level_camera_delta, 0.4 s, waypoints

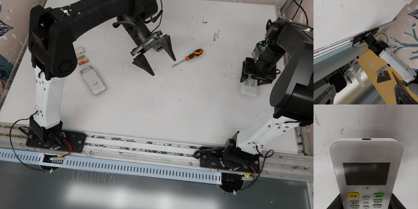R 348 669 367, -2 100 -6, 97 0 -25, 55. L 16 535 351, 58 49 -65, 77 -58 26, 81. Camera 719, 0 93 38, 100 0 0

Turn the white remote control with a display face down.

R500486504505500499490 L500499500500500500501
